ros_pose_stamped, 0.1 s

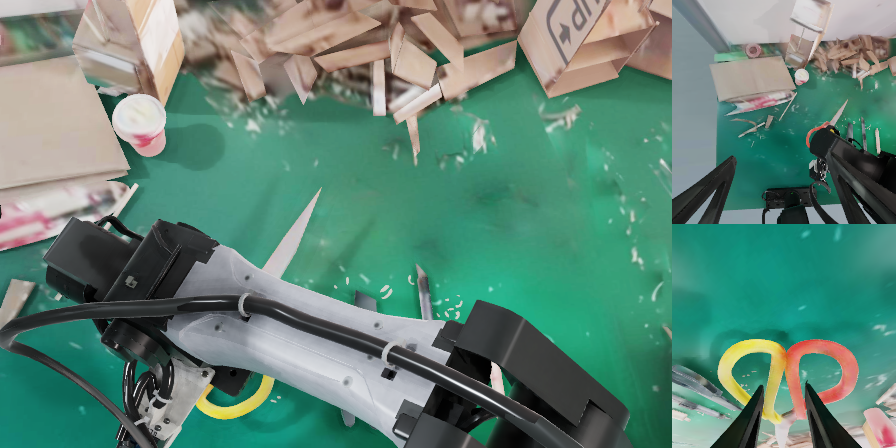R 236 106 47, 10 -3 -99, 55 84 3, 39. L 270 267 313, 49 -2 -87, -1 -100 1, 92. Camera 53 14 803, 36 -3 -93, -7 -100 0
right_pose: {position: {x: 0.2356, y: 0.1062, z: 0.0470}, orientation: {x: 0.285, y: 0.957, z: -0.001, w: 0.050}}
right_gripper: {position: 0.0392}
left_pose: {position: {x: 0.2704, y: 0.2669, z: 0.3135}, orientation: {x: 0.967, y: -0.001, z: 0.254, w: 0.008}}
left_gripper: {position: 0.0918}

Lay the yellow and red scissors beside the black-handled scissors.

right_pose: {position: {x: 0.2146, y: 0.1075, z: 0.0246}, orientation: {x: 0.063, y: 0.996, z: -0.006, w: 0.062}}
right_gripper: {position: 0.0258}
left_pose: {position: {x: 0.2704, y: 0.2669, z: 0.3135}, orientation: {x: 0.967, y: -0.002, z: 0.255, w: 0.008}}
